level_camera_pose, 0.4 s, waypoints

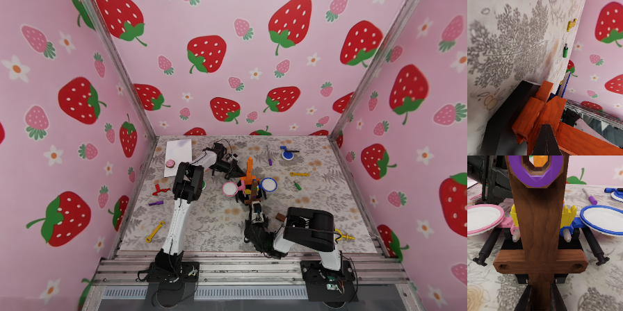R 88 855 371, -11 25 96, 99 0 11, 17. L 47 833 546, 91 35 -23, 38 -92 9, 0. Camera 886, -1 78 63, 100 1 0
R522714343489525596599500511017 L512708386591535477538408509000

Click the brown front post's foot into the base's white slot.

R521714349489525596599500511000
